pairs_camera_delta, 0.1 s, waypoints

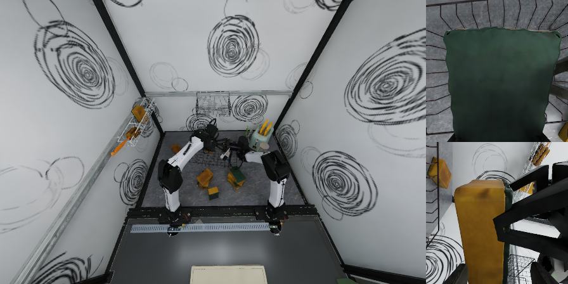R 29 14 861, -98 -16 12, -5 -41 -91, 57. L -25 41 851, 8 25 97, 97 20 -13, 53. Camera 889, 0 -64 -77

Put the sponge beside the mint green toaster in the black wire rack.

R: position x=+23 y=+0 z=-11 rotation rx=-3.6 ry=+0.1 rz=+1.0 grip=+6 | L: position x=-14 y=-7 z=-1 rotation rx=+0.8 ry=-0.5 rz=-0.3 grip=-34
